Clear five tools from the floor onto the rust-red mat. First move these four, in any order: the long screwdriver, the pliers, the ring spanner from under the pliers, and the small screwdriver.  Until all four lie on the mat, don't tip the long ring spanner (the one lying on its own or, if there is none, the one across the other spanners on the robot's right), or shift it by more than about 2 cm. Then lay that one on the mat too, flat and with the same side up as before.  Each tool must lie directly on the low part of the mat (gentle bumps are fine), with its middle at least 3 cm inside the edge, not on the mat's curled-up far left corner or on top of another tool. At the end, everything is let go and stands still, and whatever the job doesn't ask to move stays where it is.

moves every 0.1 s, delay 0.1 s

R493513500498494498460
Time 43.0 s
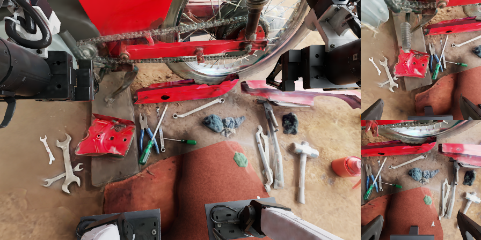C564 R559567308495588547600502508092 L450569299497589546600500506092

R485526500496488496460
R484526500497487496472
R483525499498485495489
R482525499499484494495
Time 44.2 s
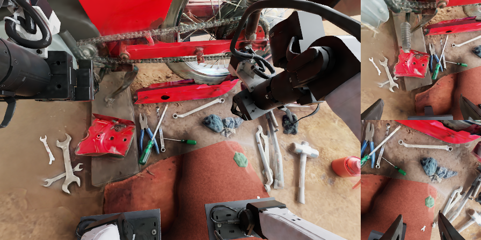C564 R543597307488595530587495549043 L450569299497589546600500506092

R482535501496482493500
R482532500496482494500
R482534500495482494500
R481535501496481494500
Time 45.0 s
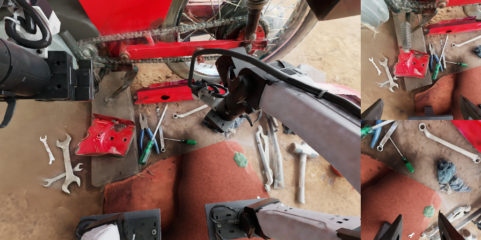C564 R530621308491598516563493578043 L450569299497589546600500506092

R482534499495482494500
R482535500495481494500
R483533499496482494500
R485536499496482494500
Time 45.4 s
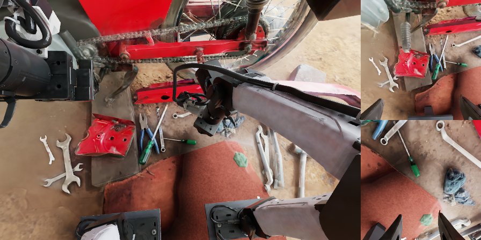C564 R525631308494599509550495587043 L450569299497589546600500506092

R486537500496481494500
R488535500495482494500
R490537500495481494500
R491535504496481495500
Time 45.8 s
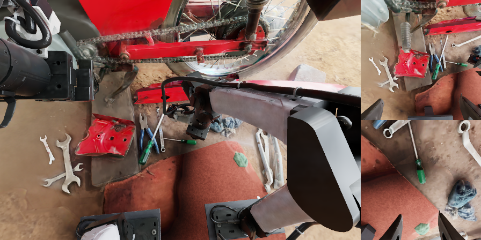C564 R521643307499600502534498594043 L450569299497589546600500506092

R491533506497482496500
R492520507499486497500
R492514510501490499500
R491511513503493500500
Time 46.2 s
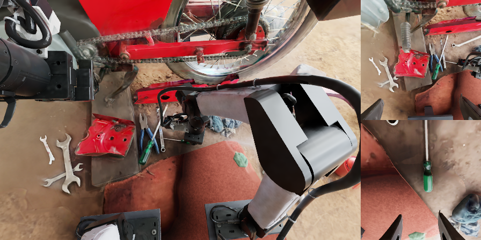C564 R520654306504600496521503598043 L450569299497589546600500506092

R492513513503495501500
R493512510502495500500
R493509509502496500500
R493508509502496500500
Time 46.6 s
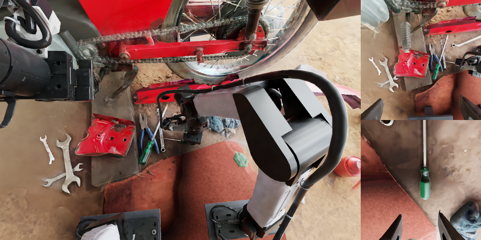C564 R520659307504600496518503598043 L450569299497589546600500506092

R493507509502496501500
R493507509502496501500
R493508509502496500500
R493506508502497500500
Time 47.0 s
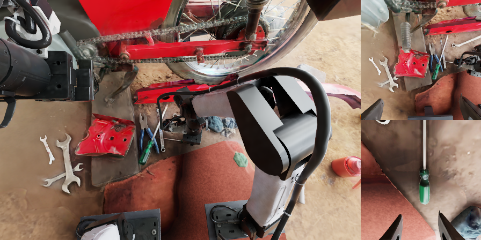C564 R519662308505600497517503599043 L450569299497589546600500506092

R493503508502497501500
R493499509502497501500
R493499508502497501500
R493499508502497501500
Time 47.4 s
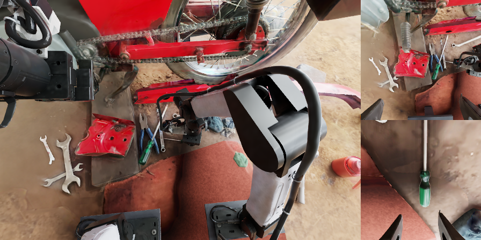C564 R519663308505600496516503599043 L450569299497589546600500506092

R493499508502497501500
R495499507502498501500
R496499504
R498500502
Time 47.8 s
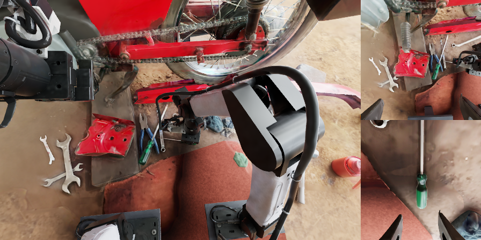C564 R518663309504600498515502599043 L450569299497589546600500506092

hold
hold
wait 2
R499512500
R498524499
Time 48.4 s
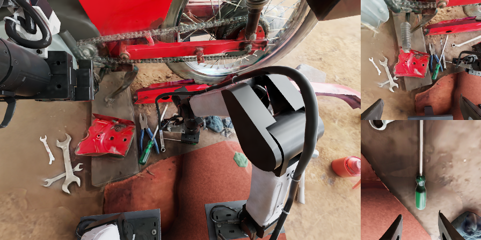C564 R517663310504600499514501599043 L450570299497589546600500506092

R499529496
R501527493
R502520493
R503516494
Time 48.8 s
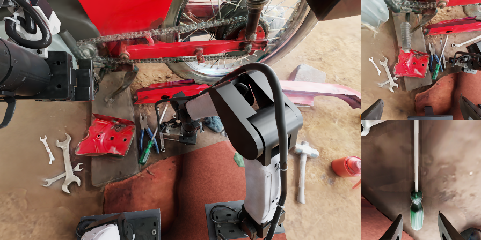C564 R516673311503600500513500599043 L450570299497589546600500506092

R503512495
R503510495
R503506495
R502503496
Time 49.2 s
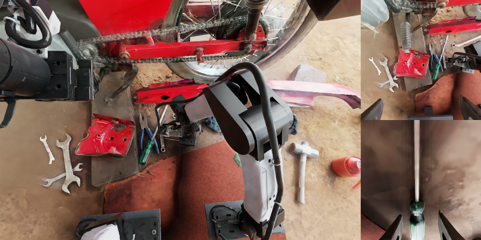C564 R516676311504600499513500599043 L450570299497589546600500506092

R502502497499502499494
R502502497499502499494
R502501497500501499488
R502501498500501499488
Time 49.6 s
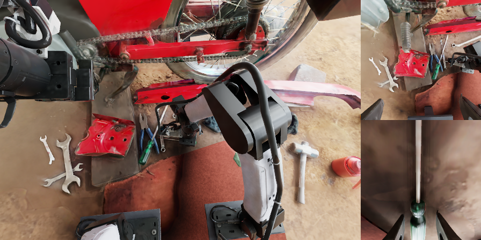C564 R516676311504600499513501599035 L450570299497589546600500506092

R502501497500501500488
R502500497499501500488
R502501497499501500488
R502501496499501500489
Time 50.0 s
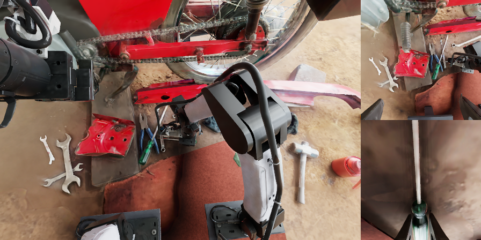C564 R516676311504600499513500599019 L450570299497589546600500506092

R502500496499501499494
R502501497499501499494
R507499496499500498494
R511497496499500497504
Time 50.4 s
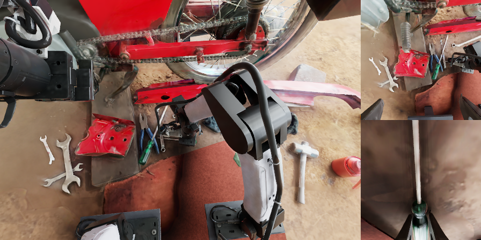C564 R516676311504600499514500599019 L450570299497589546600500506092

R518495495499500496500
R523492494499500494500
R526489494499500494500
R526486499500499495500
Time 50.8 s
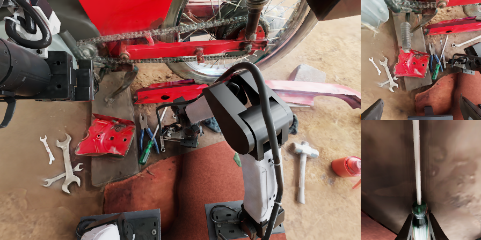C564 R519676308507600497515502599019 L450570299497589546600500506092

R521478503502498497500
R516471507503498500500
R512462507504498503500
R510458508504498505500
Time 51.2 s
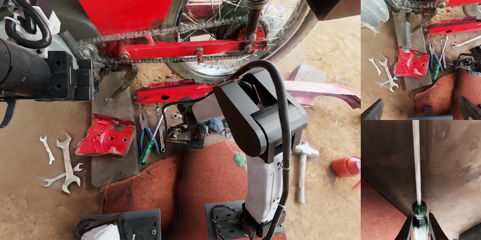C564 R526671307511599495516503599019 L450570299497589546600500506092

R505468508504498504500
R501481508504498503500
R500491504502498502500
R500492503501498502500
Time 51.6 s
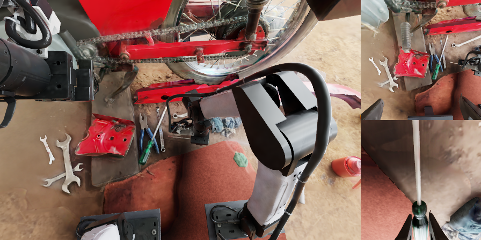C564 R528664308510599498515501599019 L450570299497589546600500506092

R500492503501498502500
R500492503501498502500
R500492504502499502500
R499494504
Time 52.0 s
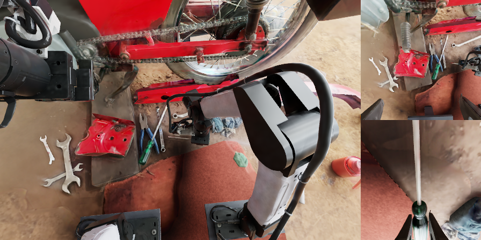C564 R528663308509600498514500599019 L450570299497589546600500506092

R499497501
hold
hold
hold
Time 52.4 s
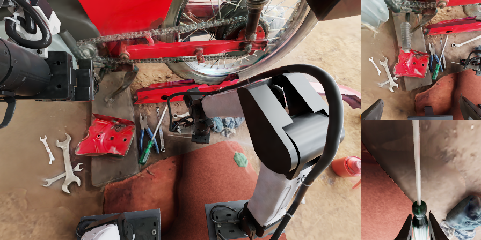C564 R528662309508600499514500599019 L450570299497589546600500506092

hold
R504500492500508501500
R508499484501516501500
R511498479501523501500
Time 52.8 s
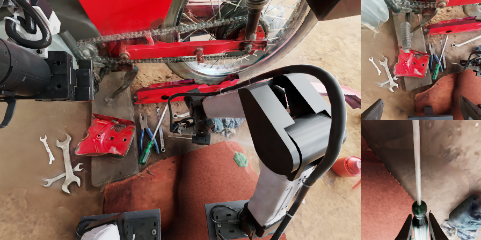C564 R530662305508600497518502598019 L450570299497589546600500506092

R510498480502527501500
R509498481503529501500
R509499480503529501500
R509499482502529501500 L505514501497502500460
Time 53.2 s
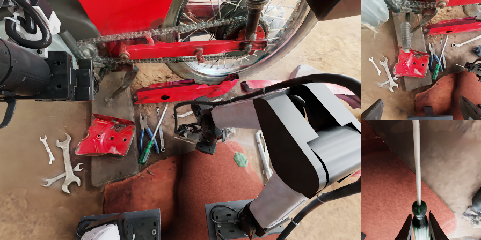C564 R534661297507600497541500591019 L450570299497589546600500506092

R509499483502528501500 L510528501493503501460
R506500489502523501500 L511529502493503501474
R505500490502521501500 L511529502494503502491
R505500490502520501500 L511531503494503503495
